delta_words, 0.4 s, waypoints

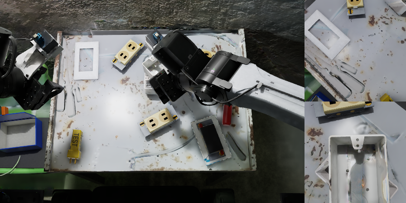R 17 733 310, -30 86 41, 78 -3 63, 83. L -246 657 268, 39 85 36, 68 0 -73, 58. Camera 1504, -3 95 31, 100 3 0

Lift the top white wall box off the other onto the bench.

R left 11 down 36 away 16 tipnear 1 ccw 1 tipleft 1 close 1 L open 1
